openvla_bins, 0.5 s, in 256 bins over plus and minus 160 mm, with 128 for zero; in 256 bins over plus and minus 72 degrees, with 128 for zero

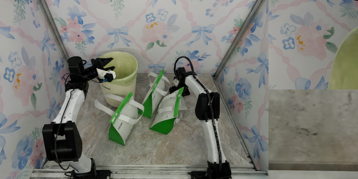R 314 45 1112, -2 51 86, 99 -8 7, 87. L -117 -132 775, 78 -46 43, 10 76 64, 42. Camera 899, 0 -64 -77

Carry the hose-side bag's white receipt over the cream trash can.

134 92 103 139 122 123 233 166 132 130 94 138 114 127
